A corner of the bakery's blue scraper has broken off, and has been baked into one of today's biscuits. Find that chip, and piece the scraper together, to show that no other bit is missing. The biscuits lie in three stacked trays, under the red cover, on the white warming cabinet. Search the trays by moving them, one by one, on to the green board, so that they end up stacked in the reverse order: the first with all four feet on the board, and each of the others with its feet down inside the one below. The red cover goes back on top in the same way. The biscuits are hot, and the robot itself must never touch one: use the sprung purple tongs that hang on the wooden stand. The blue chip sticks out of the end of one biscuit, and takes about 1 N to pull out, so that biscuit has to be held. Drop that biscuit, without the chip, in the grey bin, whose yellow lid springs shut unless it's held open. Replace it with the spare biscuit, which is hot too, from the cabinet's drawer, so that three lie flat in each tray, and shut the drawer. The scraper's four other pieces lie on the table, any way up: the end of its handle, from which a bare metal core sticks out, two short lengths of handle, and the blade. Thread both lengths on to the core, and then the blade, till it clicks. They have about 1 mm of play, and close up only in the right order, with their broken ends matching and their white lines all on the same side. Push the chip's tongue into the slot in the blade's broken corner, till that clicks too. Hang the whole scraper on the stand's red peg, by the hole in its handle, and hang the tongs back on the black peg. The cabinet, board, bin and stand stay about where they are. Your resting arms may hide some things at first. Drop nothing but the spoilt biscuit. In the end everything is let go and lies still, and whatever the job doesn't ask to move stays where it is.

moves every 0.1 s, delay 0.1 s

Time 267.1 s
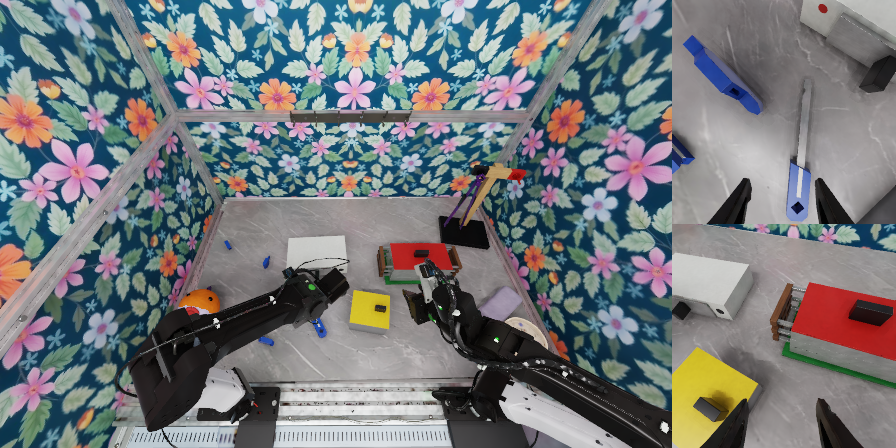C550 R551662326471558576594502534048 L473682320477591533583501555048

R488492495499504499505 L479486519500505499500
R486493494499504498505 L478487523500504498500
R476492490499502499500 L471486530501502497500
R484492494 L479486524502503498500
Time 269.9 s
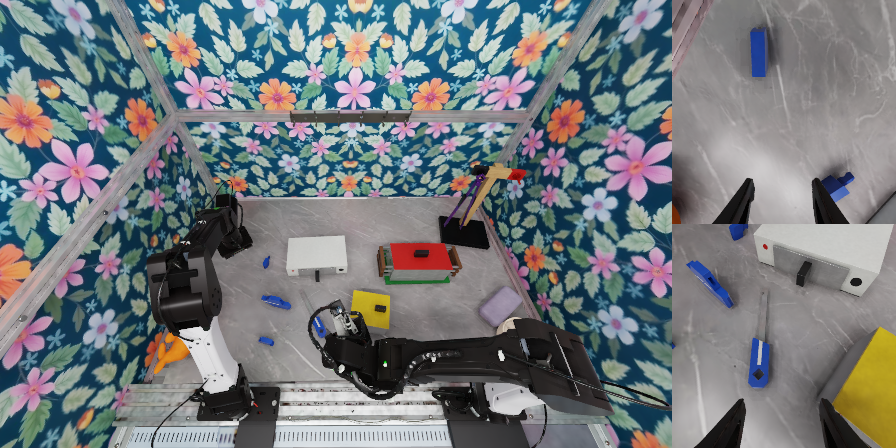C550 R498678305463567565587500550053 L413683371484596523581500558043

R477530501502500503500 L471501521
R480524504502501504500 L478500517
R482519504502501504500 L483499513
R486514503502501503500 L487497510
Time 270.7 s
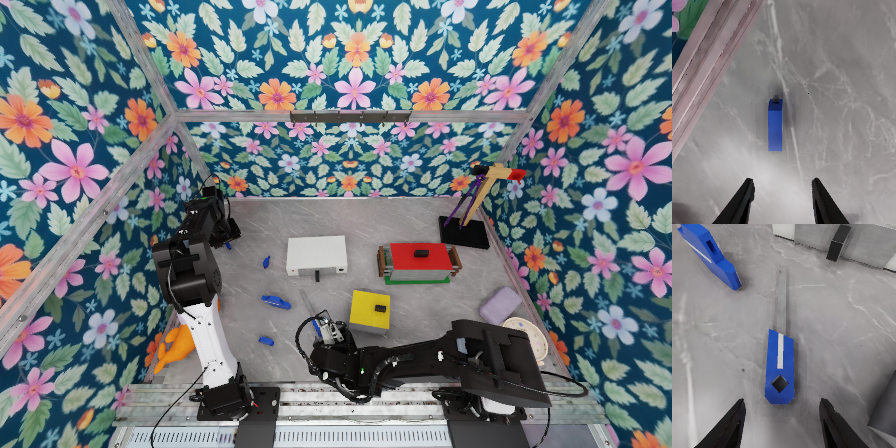C550 R491692305461566564586502551053 L401687381485597521581500558043

R498501502 L490498506
R498501502 L490498507
R498501502 L489498507
R498501502 L491497506
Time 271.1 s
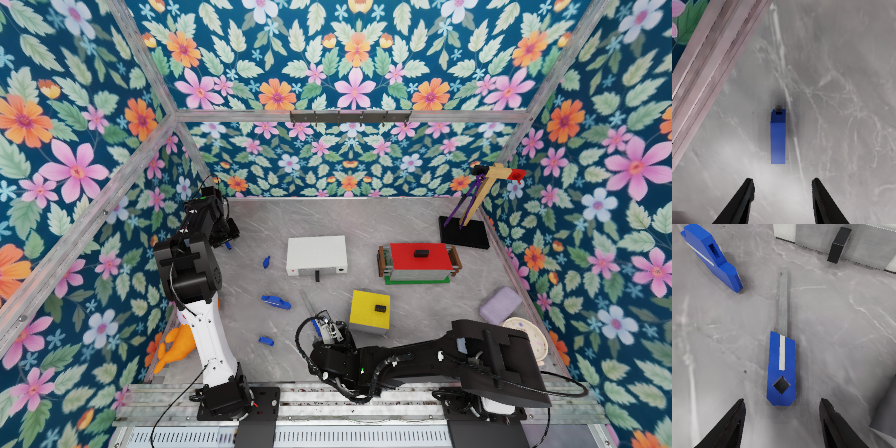C550 R490691305461566564586502551053 L399689383485597520581501558043

R498501502 L493495504
R498501502 L495493502
R499501502 L496493502
R500502502 L496493503
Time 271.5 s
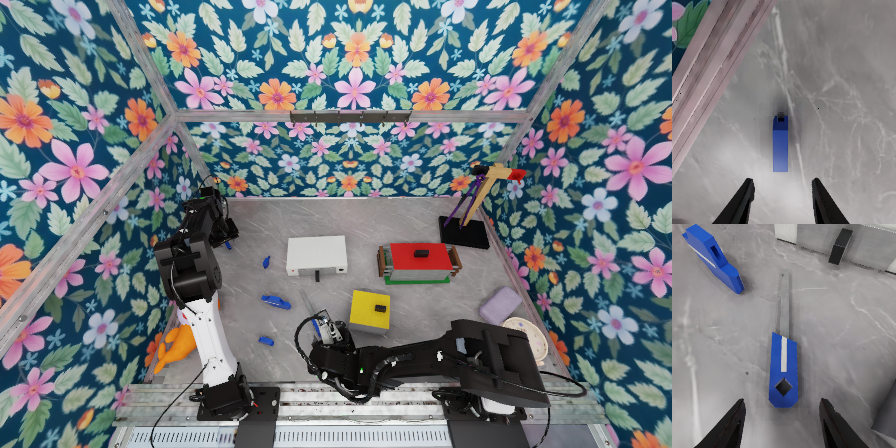C550 R490691305460565564586502551053 L398690383485597519581501558043

R500502502 L495493502
R501501502 L495493503
L495493503
L495493503
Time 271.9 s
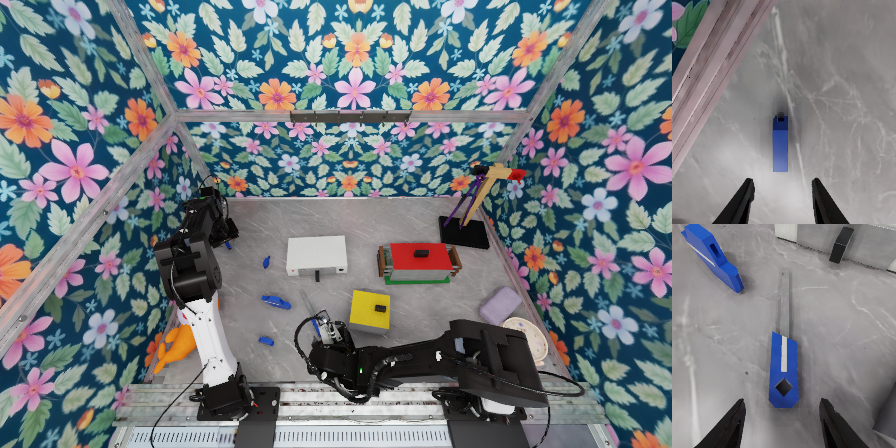C550 R490692305461566564586502551053 L398690383485597519581501558043

L495493502
L495493502
L496493502
L496493502
L496493502
L496493502
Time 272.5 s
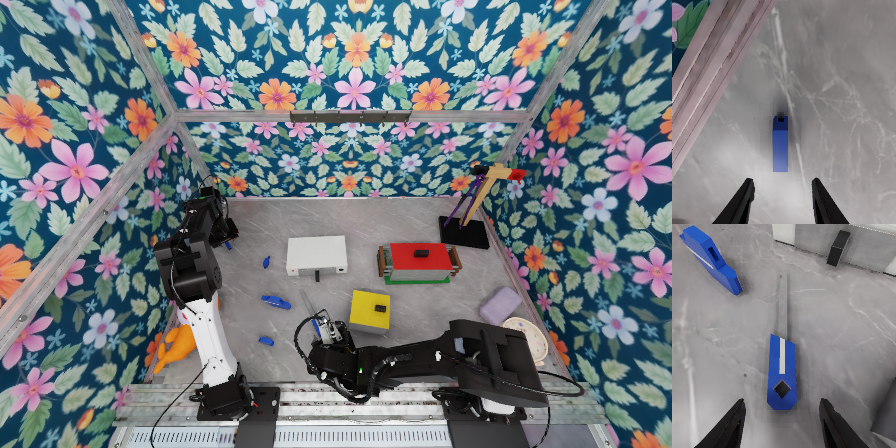C550 R490691305461565565587501550053 L398690383485597520581501558043

L496493502
L496493502
L496495502
L498497501
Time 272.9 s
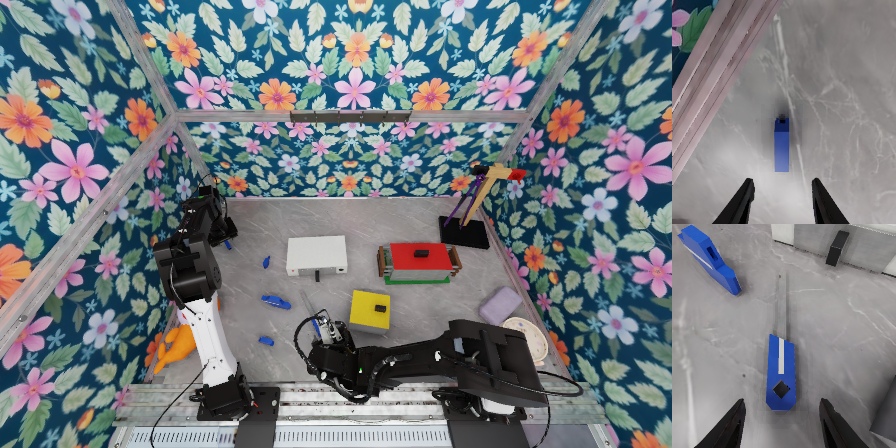C550 R490691306462565566587501550053 L397688384485597520581501558043

hold
hold
hold
R497504503 L500511502
R494506506 L498521504
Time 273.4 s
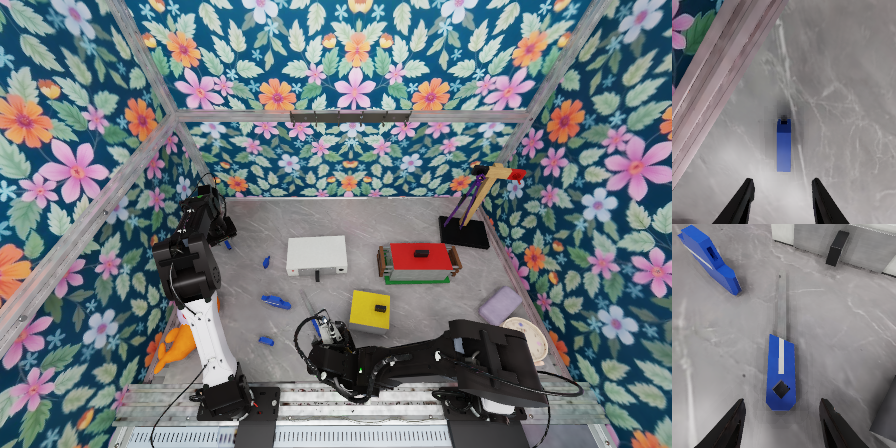C550 R490692306462565566587501550053 L397688384485597520581501558043

R492509510 L497530506
R492509514 L497536505
R492508515500501501500 L496535504
R493507515 L496530504
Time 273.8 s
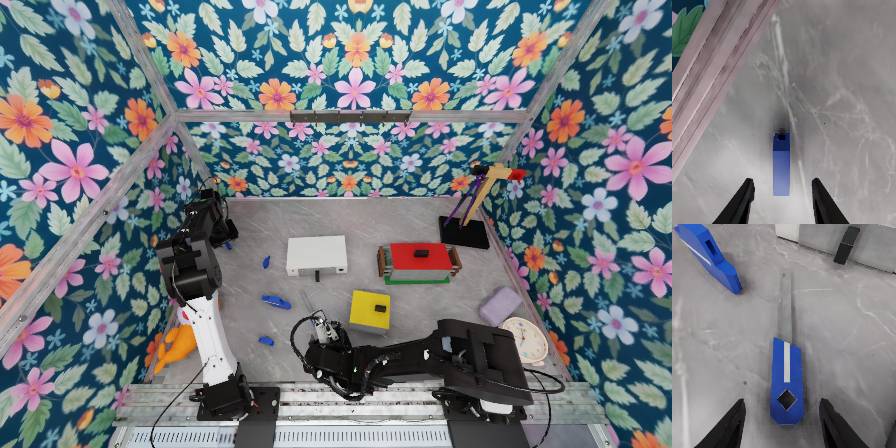C550 R487694307462565566587499550053 L396694385485597520581501558043

R495504509 L496520504
R496504508 L498513502
R495505509 L499509500
R495507510 L500508499
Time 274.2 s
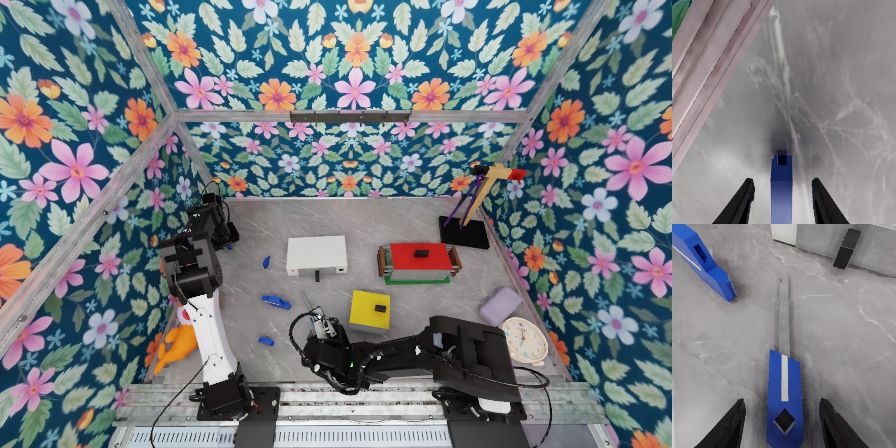C550 R486696310463564567587499549053 L395699386485597521581501558043

R495509509 L500508498
R496506506 L500508498
R495505506 L500508498
R495505506 L500508498
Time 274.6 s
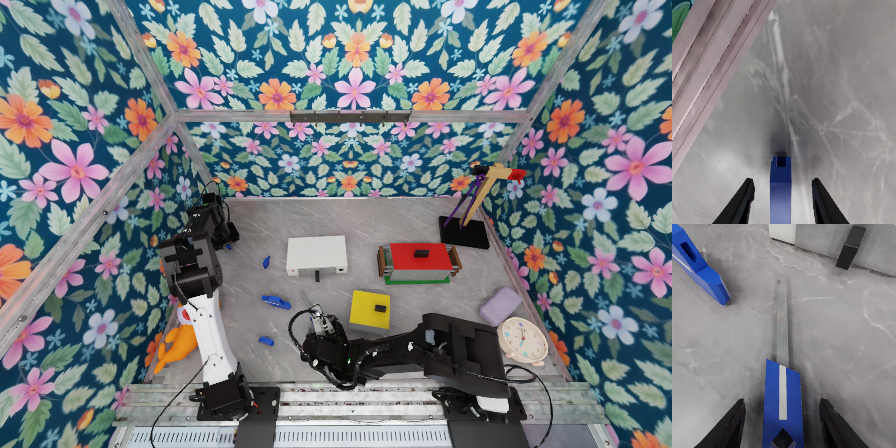C550 R485698312463564568587499549053 L395699387484596521581500558043

R496506507 L500508497
R498505506 L500508498
R499503505498500501500 L501509497
R499502503 L501508497
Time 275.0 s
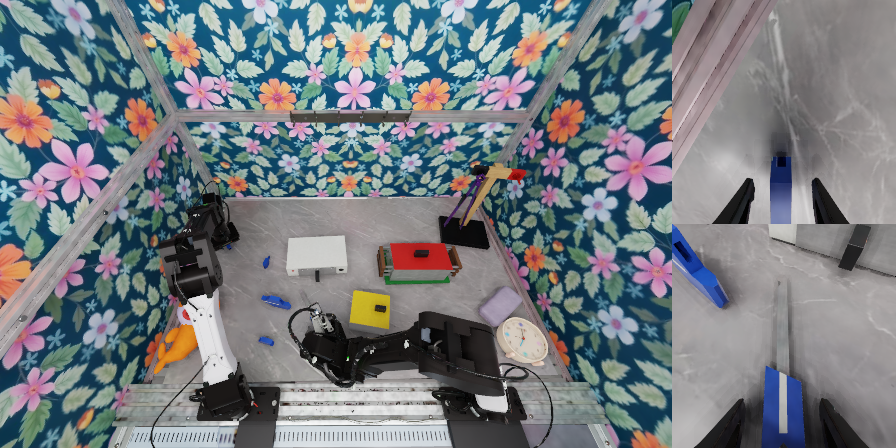C550 R484699314463564568587499549053 L395699387484596521581500558043

R499502502 L500508497
R500502502 L500508498
R500502502 L501508498
R500502502 L501508498
R500502502 L501508498
R500502502 L500508498
R500502502 L500508498
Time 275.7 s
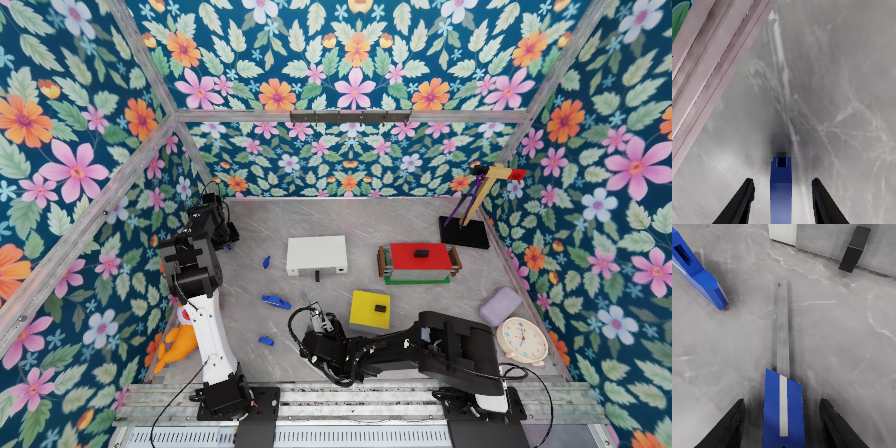C550 R484699314463564567587500549053 L395699387484596521581500558043

R500502501 L501508498
L500508498
L500508498
L501508498
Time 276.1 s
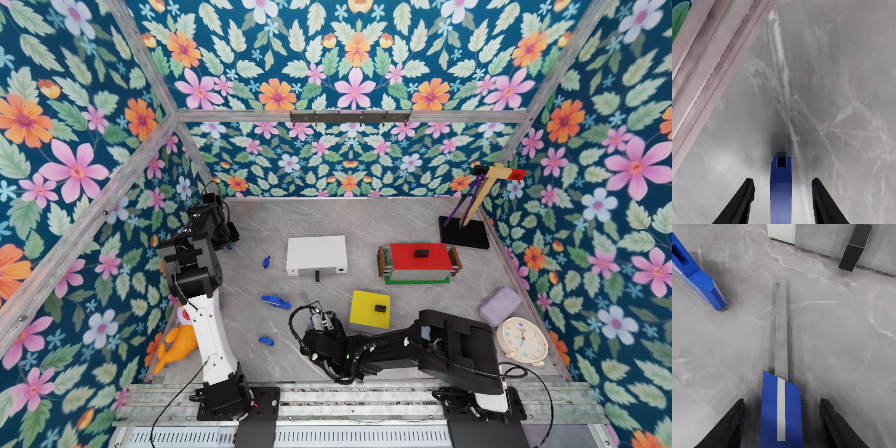C550 R484699315462564567587500549053 L395699387484596521581500558043

L501508498
L501508498
L500508498
L500508498
L501508497
L501508497
L501507497
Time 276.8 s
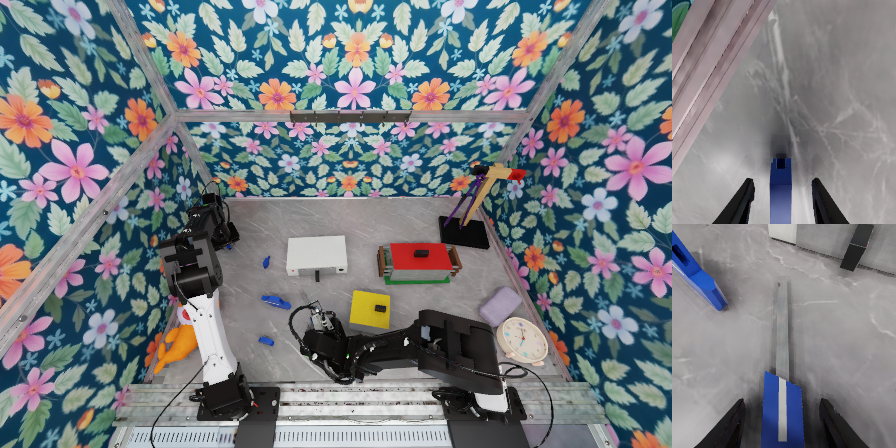C550 R484699315462564567587501549053 L395699387484596521581500558043

L500506498
L500505498
L500505498
L500505498
L500505498
L500505498
L500505498
L500504499
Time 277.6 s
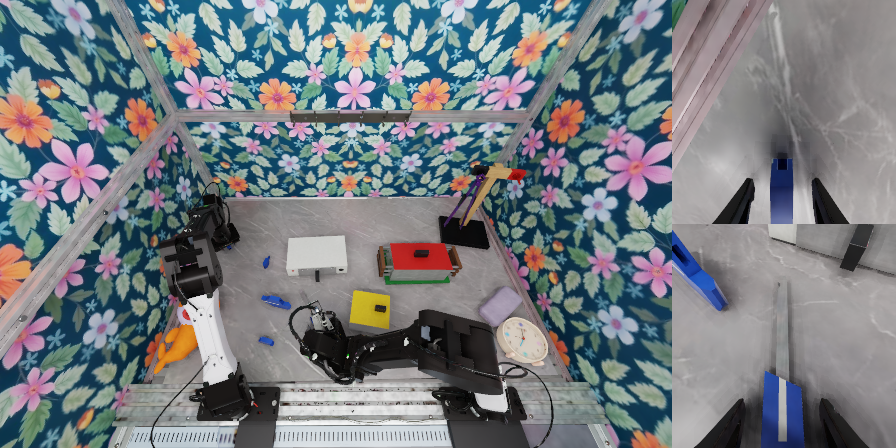C550 R484699315462564567587501549053 L395700386485597521581501558043

hold
hold
hold
hold
R500500500500500500460 L500501500500500499460
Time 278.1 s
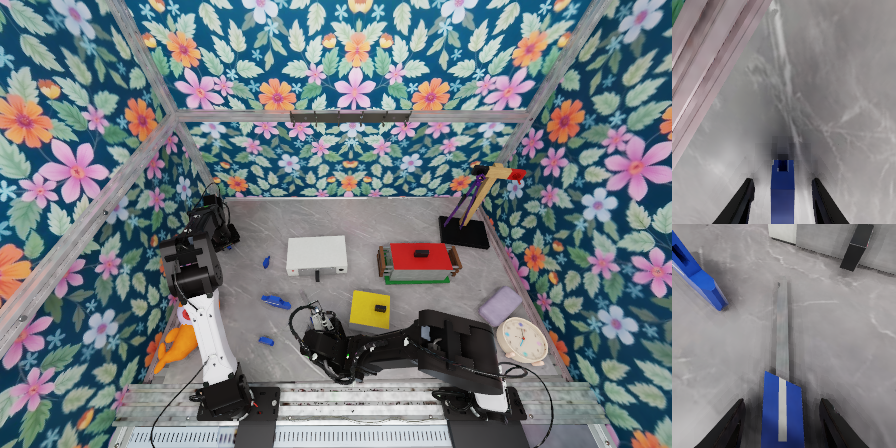C550 R484699315462564567587501549053 L395701386485597521581501558043

R500500500500500500460 L500501500500500499460
R500501500500500500466 L500500500500500500479
R500500500500500500476 L500500499499500500489
R500500500500500500476 L500500499499500500489
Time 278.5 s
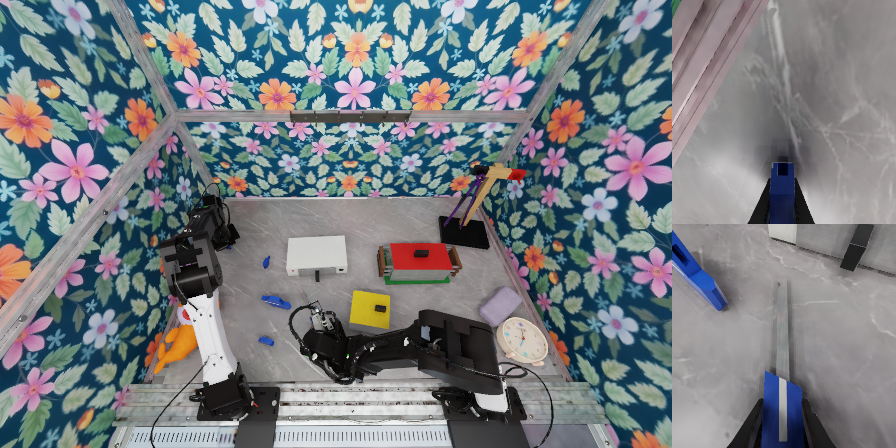C550 R484699315462564566587501549025 L395701386485597521581500558012

R501500500500500500476 L500500499499500500489
R500487499 L501488499
R500474498 L501475499
R498458500503498497490 L503462498500498500490
R496443503507497496490 L504452498501497500490
R490435508514494494490 L507448492502494500490
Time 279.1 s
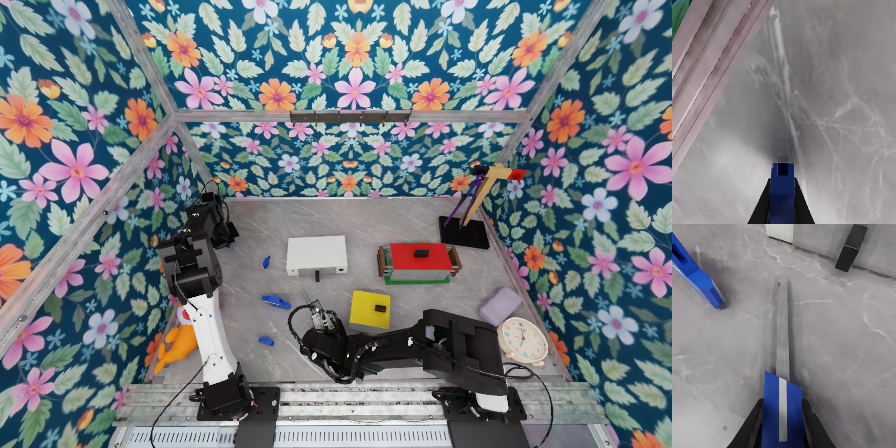C550 R485696315464566566587498549025 L395697386486597519581500558012

R489436510519492491490 L509442490503491500490
R491446511523491487490 L510440488505489500490
R492453510524491485490 L510440489506488501490
R491456511525491485490 L510445487506487501490
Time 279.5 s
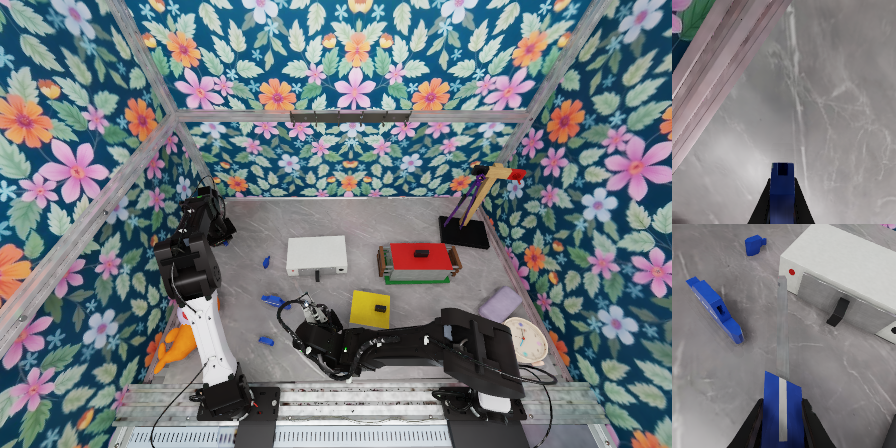C550 R481684318463559572582485555025 L397688383486598517577499564012

R488455512526491486490 L510451485505487501490
R486456515527491488490 L512457482504487501490
R485459516527491488490 L512461480503487501490
R485463515527492488490 L512464479503487501490
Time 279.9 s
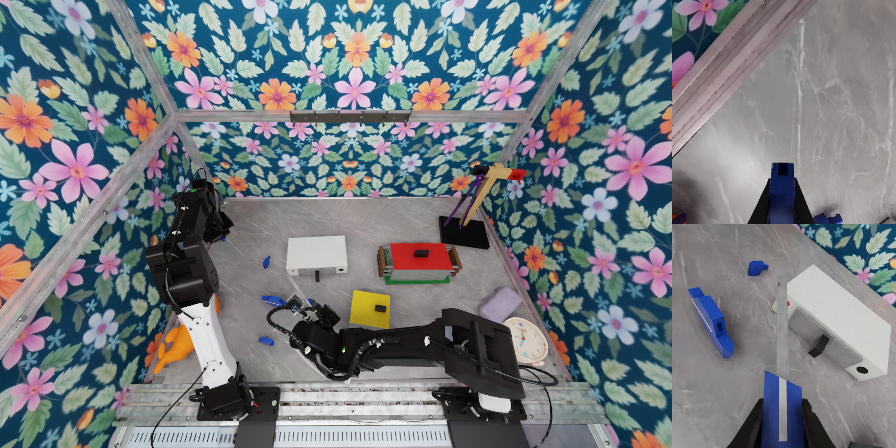C550 R479676321464549580572460557025 L398678379485597519569496572013

R485468515527492487490 L511464479504487501490
R487472515527492486490 L511465478504487502490
R488472515527492486490 L511465478504487502490
R489473514526492487490 L511466478505487502490
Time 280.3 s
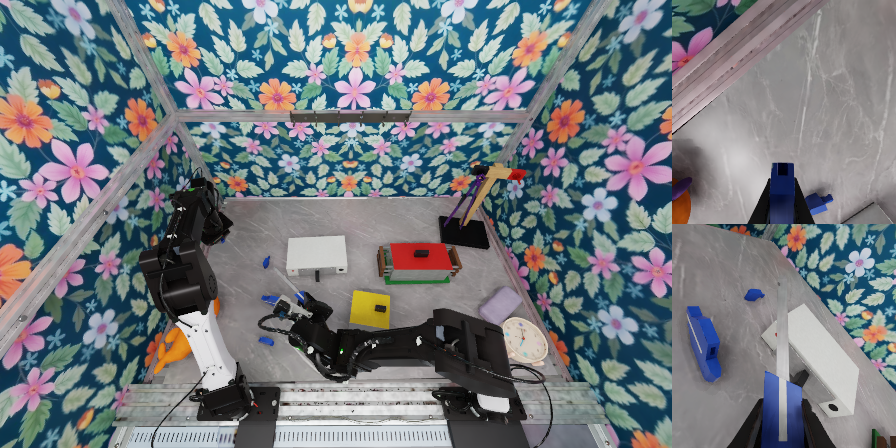C550 R474671324460534585559439553025 L401673374484597518560495580013

R490475515526492487490 L510468478505487502490
R490476515526492487490 L510470477505486502490
R489477513526492487490 L510471477505486502490
R488477511526491487490 L511473476505487502490
